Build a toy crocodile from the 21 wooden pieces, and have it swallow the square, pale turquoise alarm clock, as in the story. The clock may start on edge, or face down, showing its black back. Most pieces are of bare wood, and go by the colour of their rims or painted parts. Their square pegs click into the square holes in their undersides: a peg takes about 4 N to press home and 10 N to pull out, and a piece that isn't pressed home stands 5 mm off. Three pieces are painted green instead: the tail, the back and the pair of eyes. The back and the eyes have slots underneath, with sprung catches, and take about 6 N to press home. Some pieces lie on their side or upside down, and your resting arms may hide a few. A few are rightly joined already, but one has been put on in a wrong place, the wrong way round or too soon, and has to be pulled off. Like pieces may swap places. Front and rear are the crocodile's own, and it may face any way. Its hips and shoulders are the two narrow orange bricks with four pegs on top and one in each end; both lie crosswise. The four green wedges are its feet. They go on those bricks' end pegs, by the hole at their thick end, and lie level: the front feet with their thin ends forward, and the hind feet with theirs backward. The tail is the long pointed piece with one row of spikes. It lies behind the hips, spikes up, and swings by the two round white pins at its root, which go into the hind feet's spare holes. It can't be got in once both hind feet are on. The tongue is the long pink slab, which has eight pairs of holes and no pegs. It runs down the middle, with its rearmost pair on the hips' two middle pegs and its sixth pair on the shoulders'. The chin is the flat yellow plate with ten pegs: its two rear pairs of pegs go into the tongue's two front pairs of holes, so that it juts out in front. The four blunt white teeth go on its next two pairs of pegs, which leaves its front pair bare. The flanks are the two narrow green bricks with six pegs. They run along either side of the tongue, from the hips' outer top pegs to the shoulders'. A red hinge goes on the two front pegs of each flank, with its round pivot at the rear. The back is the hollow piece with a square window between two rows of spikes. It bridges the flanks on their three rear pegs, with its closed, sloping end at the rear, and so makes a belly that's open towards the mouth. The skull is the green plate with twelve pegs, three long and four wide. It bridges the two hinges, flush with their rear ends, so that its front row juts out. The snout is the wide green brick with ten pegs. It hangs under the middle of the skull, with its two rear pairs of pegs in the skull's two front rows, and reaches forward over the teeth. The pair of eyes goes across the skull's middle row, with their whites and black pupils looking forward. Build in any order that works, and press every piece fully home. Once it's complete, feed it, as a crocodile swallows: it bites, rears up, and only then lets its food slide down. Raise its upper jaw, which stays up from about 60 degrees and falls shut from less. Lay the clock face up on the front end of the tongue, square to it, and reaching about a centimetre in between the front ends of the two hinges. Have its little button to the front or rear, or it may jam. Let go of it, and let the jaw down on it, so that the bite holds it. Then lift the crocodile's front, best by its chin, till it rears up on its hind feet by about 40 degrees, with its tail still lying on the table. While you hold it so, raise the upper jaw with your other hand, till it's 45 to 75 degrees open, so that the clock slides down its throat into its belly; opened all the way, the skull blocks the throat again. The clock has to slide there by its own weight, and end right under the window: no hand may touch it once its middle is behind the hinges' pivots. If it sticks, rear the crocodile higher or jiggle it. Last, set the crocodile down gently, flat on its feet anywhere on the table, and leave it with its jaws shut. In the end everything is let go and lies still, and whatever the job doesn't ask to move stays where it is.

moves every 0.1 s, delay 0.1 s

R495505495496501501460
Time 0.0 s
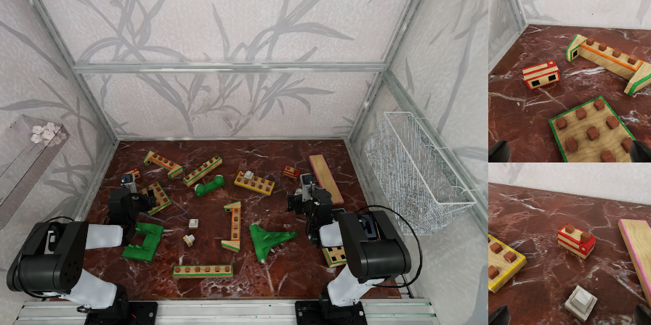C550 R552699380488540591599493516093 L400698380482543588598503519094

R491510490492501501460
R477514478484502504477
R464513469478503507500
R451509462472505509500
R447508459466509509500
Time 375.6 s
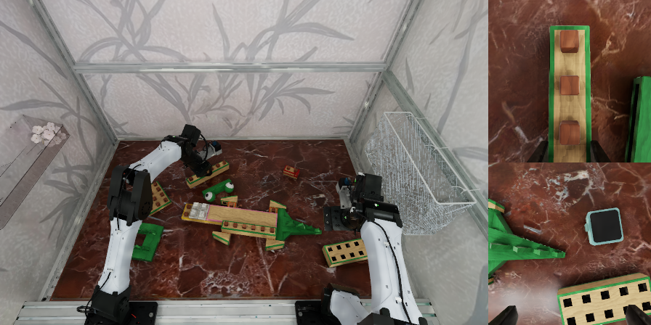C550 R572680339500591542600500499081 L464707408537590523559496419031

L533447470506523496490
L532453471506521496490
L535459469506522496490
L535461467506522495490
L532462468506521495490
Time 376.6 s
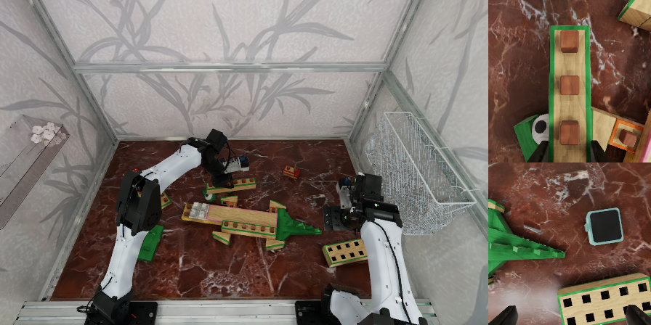C550 R572680339500591542600500499081 L489700386544590505516498401031

L533469463503520494490
L524469472503515494490
L522471473503514494490
L520473477503512494490
L520475477503512494490
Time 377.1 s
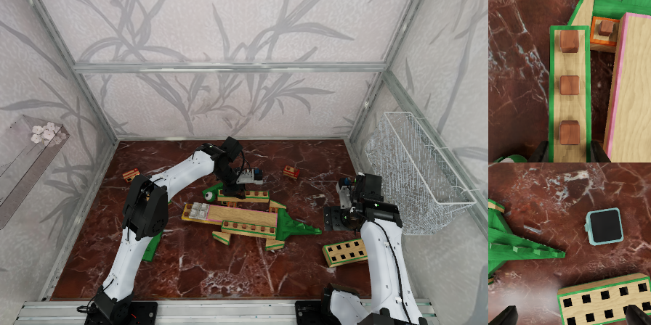C550 R572680339500591542600500499081 L500700375545589497498498400031

L519476477502511494490
L517477480502510494490
L510481487502507494490
L505485492502505495490
L503487495502504495490
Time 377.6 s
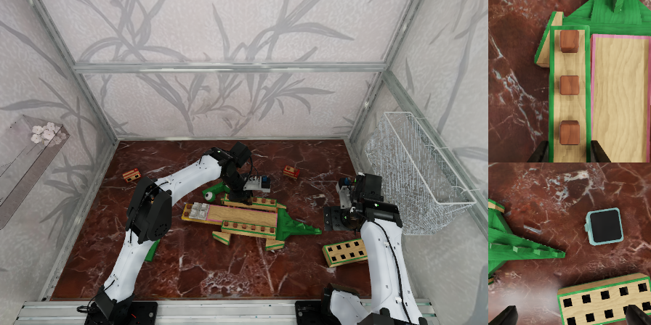C550 R572680339500591542600500499081 L506701368545589493489498401031

L504485497502504494490
L504486497502504495490
L502488496502504496490
L502490495502504496490
L501489495501503497490
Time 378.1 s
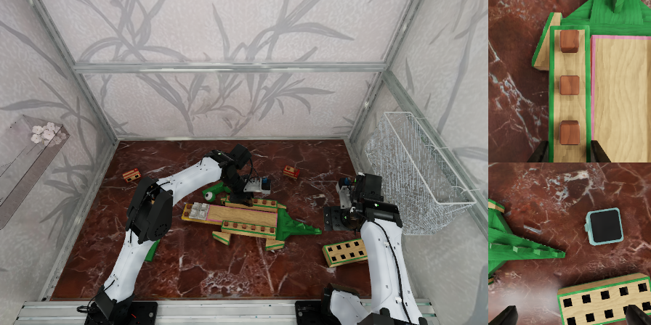C550 R572680339500591542600500499081 L506702368547588493488499401031

L499488495501503498490
L497487495
L497487495
L497487495
L497487495
L497488495
L497488495
